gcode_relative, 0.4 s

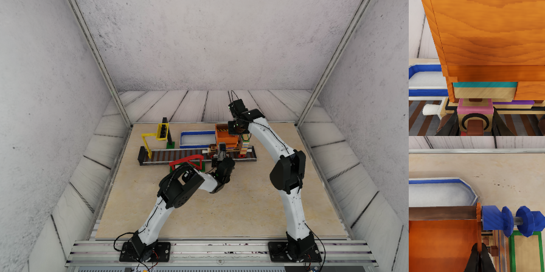R 518 -102 183, 52 3 -85, 4 -100 -1, 4. L 453 -21 95, 99 4 -15, 4 -100 -1, 31. Camera -125 54 880, 66 1 -75, 0 -100 -1

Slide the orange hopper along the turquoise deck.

T1 G91 G1 X0.0 Y-1.8 Z-4.2 A-0.6 B0.2 C-0.4 S0.0
T2 G91 G1 X-0.2 Y-2.0 Z7.6 A-1.3 B-1.2 C-0.1 S0.0
